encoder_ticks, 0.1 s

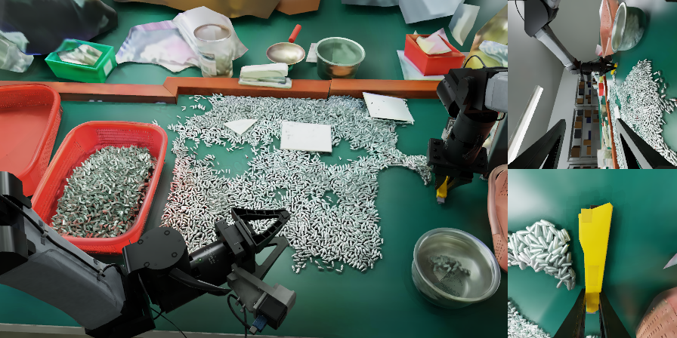R joints 8 133 104 -62 0 21, 435 -340 16, -1 0 -100, -22 -97 0, 18. L joints -65 110 35 74 -8 90, 224 -17 155, 55 -84 -1, 0 0 -100, 69. Camera -116 -3 687, 65 4 -76, 5 -100 -1
2137,3562,3234,1340,2047,2283,18,1314,3296,2448,2893,1960,3070,69

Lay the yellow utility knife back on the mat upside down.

2137,3562,3233,1342,2047,2283,32,1314,3296,2448,2893,1960,3070,70
